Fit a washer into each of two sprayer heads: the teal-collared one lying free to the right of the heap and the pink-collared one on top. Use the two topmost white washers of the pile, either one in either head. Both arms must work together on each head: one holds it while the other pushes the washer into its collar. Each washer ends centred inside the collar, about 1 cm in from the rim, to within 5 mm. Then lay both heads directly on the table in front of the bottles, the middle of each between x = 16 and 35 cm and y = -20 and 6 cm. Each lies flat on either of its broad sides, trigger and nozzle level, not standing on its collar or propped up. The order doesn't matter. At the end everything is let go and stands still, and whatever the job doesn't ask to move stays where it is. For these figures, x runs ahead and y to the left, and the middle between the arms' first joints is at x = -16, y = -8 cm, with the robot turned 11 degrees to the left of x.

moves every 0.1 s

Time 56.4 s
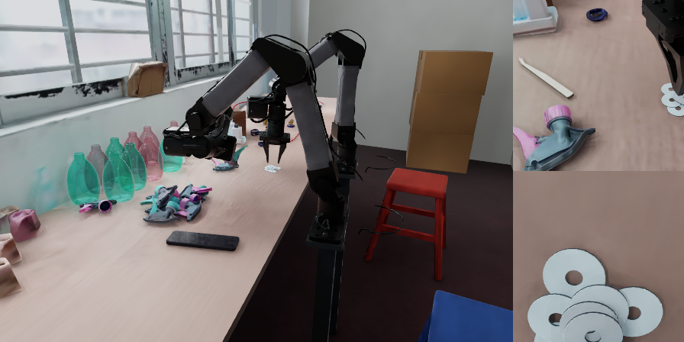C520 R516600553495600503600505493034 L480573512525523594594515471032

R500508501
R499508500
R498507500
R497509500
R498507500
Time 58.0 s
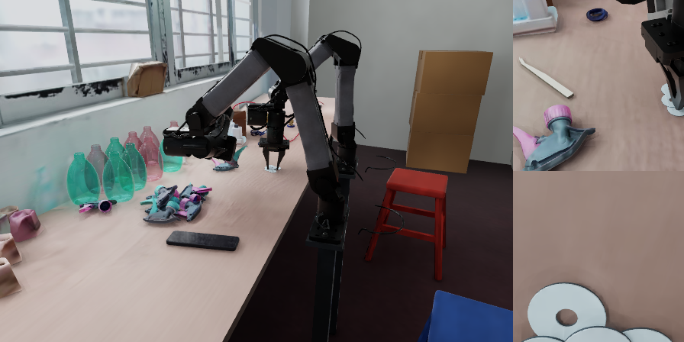C520 R516605553495600503600505493029 L480573512525523594594515471032

R500499500500501500495
R500499500500501500495
R500499500500501500495
R500499500500501500495
R500499500500500500495
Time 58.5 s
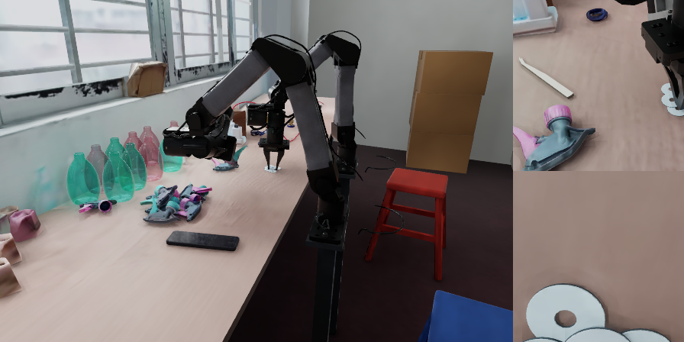C520 R516605553495600503600505493024 L480573512525523594594515471032

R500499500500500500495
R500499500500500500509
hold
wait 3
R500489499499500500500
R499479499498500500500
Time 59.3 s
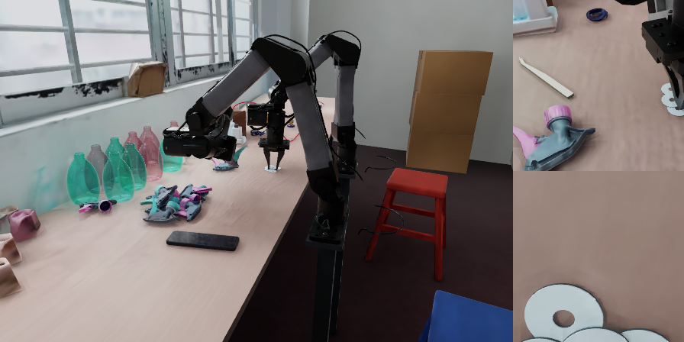C520 R516605553496600502600504493024 L480573512525523594594515471032

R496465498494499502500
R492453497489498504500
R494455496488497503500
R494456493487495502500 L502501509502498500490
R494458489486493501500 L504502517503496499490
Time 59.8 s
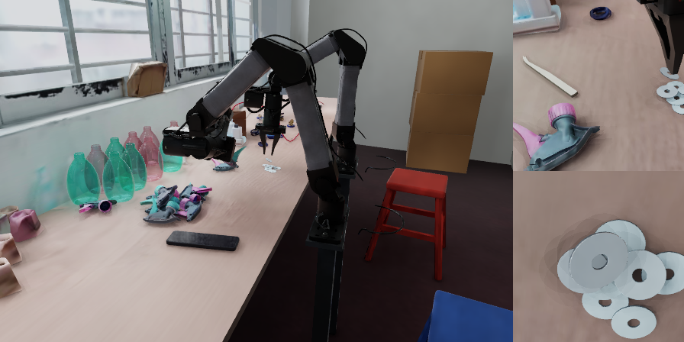C520 R511591553491599491599508491023 L480575512524523594595514472032

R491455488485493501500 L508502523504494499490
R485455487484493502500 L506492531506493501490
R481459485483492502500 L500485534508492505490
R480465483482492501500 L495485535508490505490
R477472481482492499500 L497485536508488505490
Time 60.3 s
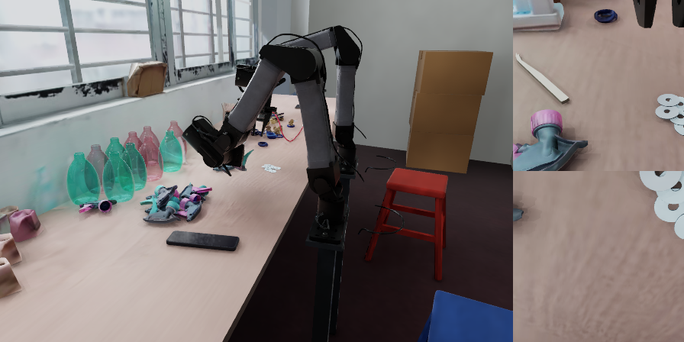C520 R501574551487595473599512493023 L485580521519520596597509479032

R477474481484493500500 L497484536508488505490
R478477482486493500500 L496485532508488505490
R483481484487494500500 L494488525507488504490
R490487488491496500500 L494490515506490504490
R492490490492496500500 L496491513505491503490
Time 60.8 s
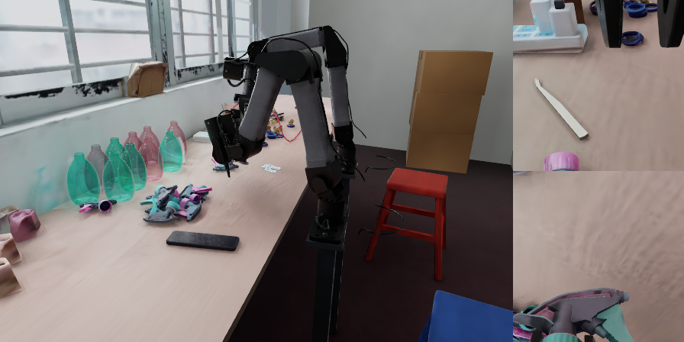C520 R493567546487591460599512496023 L485578531511515598598512487032

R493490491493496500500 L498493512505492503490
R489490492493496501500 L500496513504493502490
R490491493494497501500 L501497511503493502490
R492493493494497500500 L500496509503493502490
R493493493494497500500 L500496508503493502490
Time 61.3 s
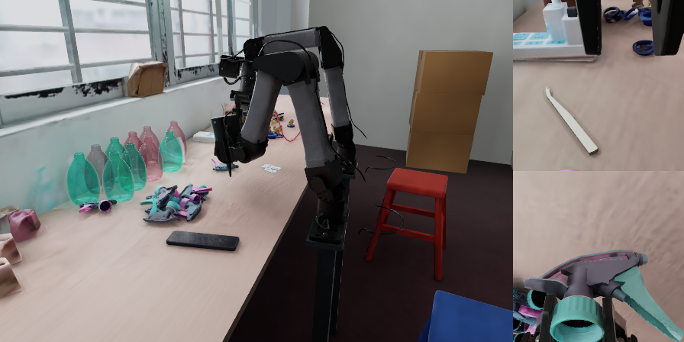C520 R489564545487588455599513497023 L485578535506513599599513492032

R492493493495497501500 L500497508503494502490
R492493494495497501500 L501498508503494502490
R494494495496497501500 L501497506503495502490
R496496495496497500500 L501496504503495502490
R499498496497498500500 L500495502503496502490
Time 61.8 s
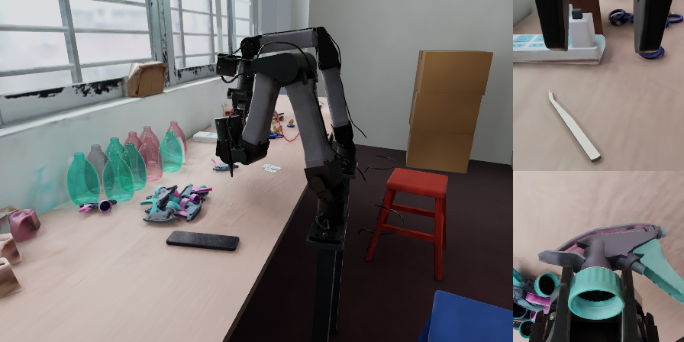C520 R487562544487587452599513497023 L485578538504512599599513494032

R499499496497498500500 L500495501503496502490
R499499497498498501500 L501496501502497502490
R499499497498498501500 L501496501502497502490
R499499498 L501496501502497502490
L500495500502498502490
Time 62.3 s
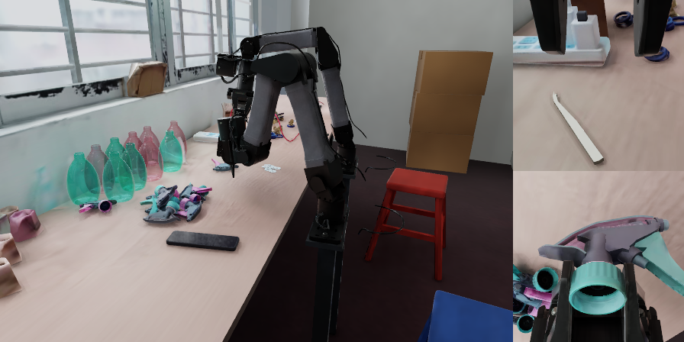C520 R487562543488586450599513498023 L486578538502510599599513497032

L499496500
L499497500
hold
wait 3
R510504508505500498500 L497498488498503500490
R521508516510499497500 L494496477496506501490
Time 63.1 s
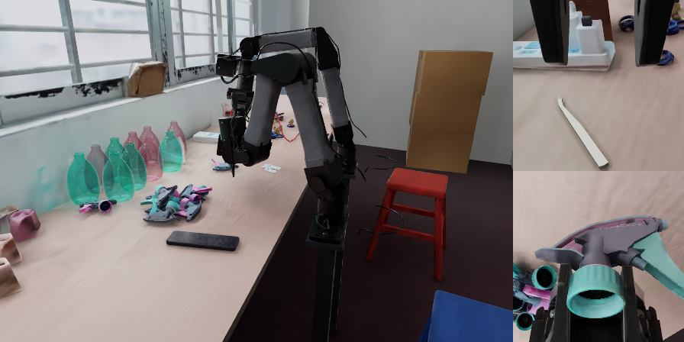C520 R488562543488586451599513499023 L485578537501510599599514498032

R532513524516498496514 L494495467495509501490
R541515529521498495511 L495489463495512502490
R539509528520498497505 L500488470495514502490
R536513528522497498500 L504489470495517501490
R535521528523497497500 L506491467494518499490
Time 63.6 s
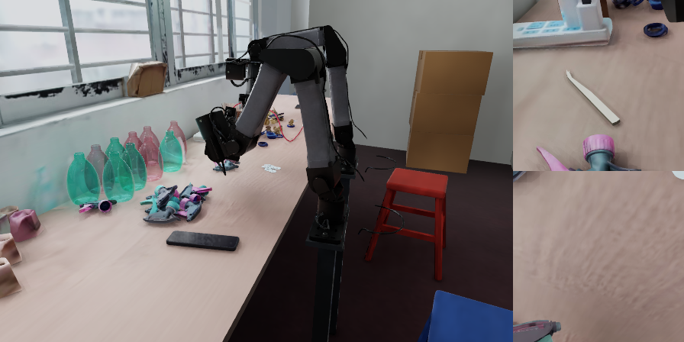C520 R500568551496594466600506503035 L478576525507518598598518490032

R531524525521497497500 L508493467495516497490
R521529522520497499500 L513493469496515496490
R512531520519497502500 L517492471498515495490
R508532517518497503500 L517490473499513494490
R504527514516497504500 L517492475500512492490
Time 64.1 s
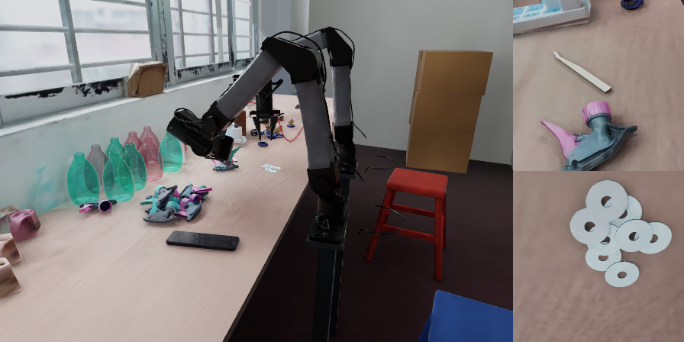C520 R510581556505598483600496506035 L475574516517526595594523477032

R499515511513498506500 L519495480501509490490
R497511510511498507500 L520494486502506489490
R498510508510499506500 L520490492504504490490
R500511507510499505500 L514488496505502491490
R500510507510499504500 L509488497505501491490
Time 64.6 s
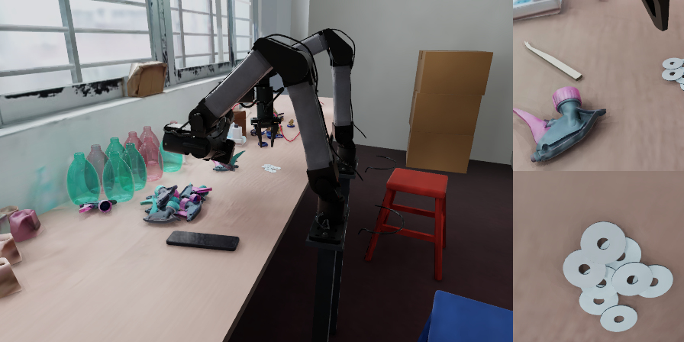C520 R510587558505599490600496508035 L479576513523529593593521470032

R500509507509499504500 L507487498505501491490
R500508507509500504500 L506487498505500491490
R501509506508500503500 L505489498505500492490
R501509506508500503500 L506492498503500492490
R501507505507500503500 L505495499502500493490
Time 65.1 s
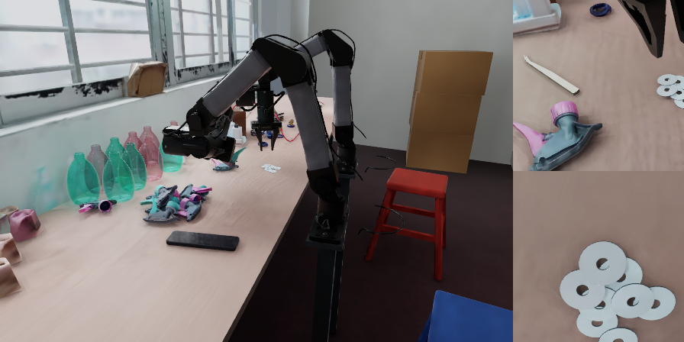C520 R510590559504600493600497509035 L479574512524525594594519471032

R501505505507500503500 L504497500501500495490
R500503504506500503500 L502499500500500497490
R500502504506500503500
R501502504506501502500
R502502504506501502500
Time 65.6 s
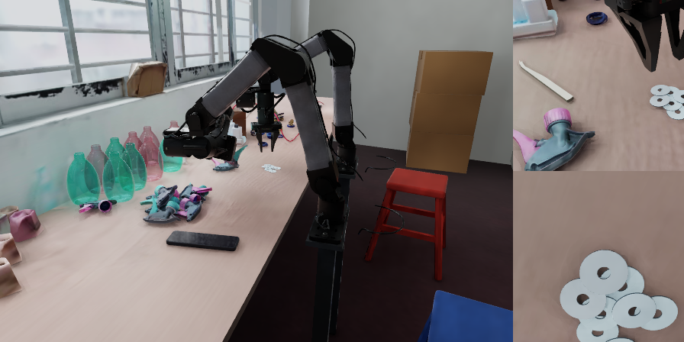C520 R510591559504600495599497510035 L480573512526522594594515471032

R501501503505501502500
R499498503503501503500
R498497502502501503500
R499498501
hold
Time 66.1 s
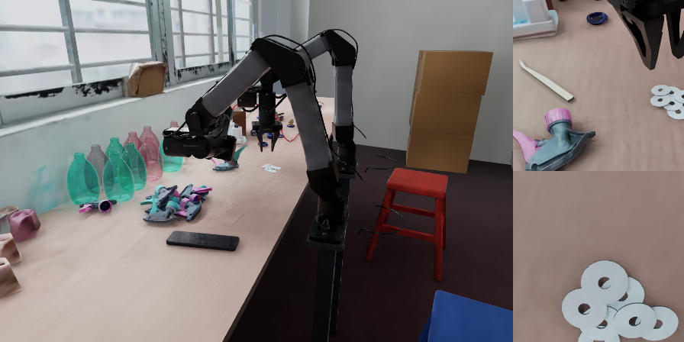C520 R510591560501600500600499509035 L480573512526522594594515471032

hold
hold
R501506504499496499500
R501511509499491499500
R500515513499487499500
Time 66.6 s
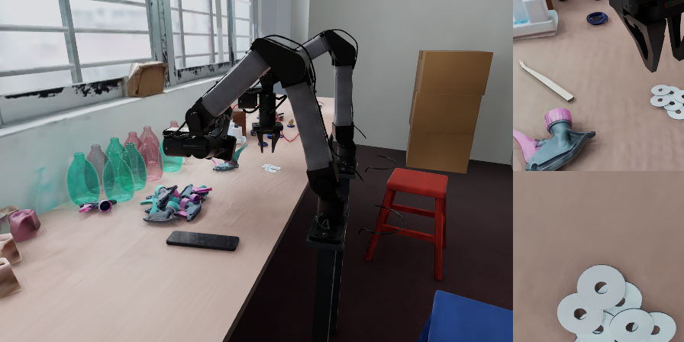C520 R511593561501600500599499512035 L480573512526522594594515471032

R499517514499485499500
R498517513499485499500
R499515509499487499500
R499515508499489498500
R499515507499490498500
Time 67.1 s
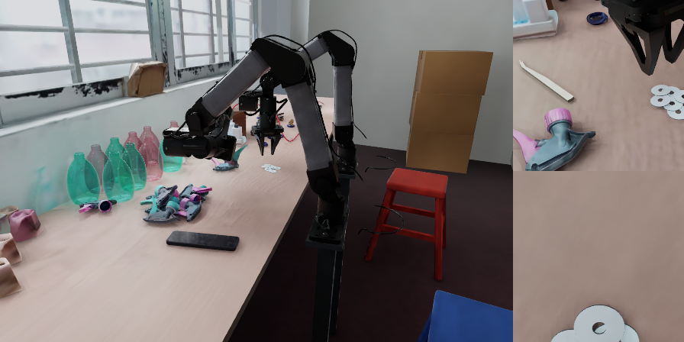C520 R511596564500600500597500524035 L480573512526522594594515471032

R499515507499491498500
R501516505499493498500
R501516504499495498500
R500516504499497498500
R500513504499498497500
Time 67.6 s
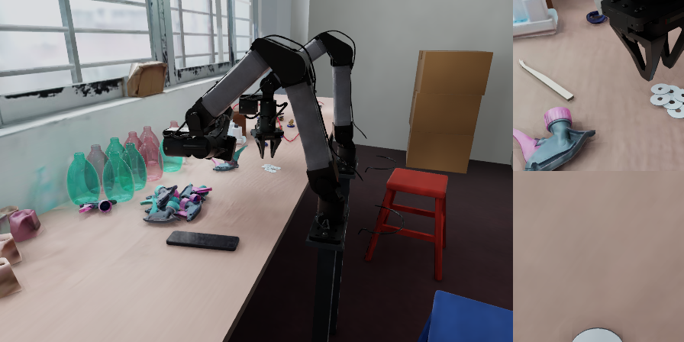C520 R511599565499600500596501529035 L480573512526523594594515471032

R500511504499498497500
R500509503499498498500
R500508503499498498500
R501508503499498498500
R502507503499498497500
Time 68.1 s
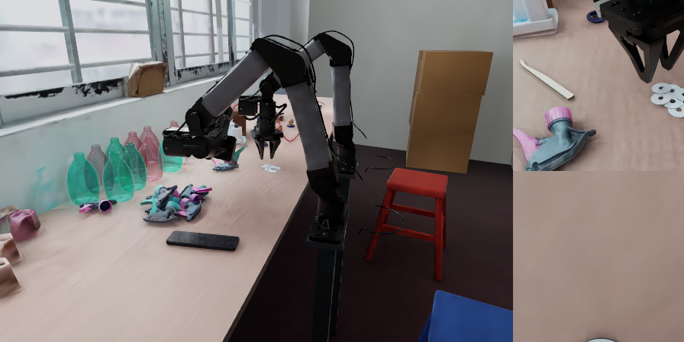C520 R510600565500600500595500530035 L480573512526523594594515471032

R502506502499498497500
R501504501
hold
hold
hold
